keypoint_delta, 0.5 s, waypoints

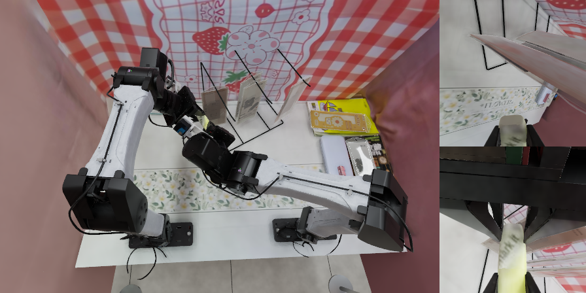R -25 576 305, -19 46 87, 64 -61 47, 23. L -55 572 344, 59 79 17, 70 -60 38, 24. Camera 799, 1 92 39, 100 -1 0

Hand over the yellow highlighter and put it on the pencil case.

R500500500504496503496504497 L500500500496504498504497502
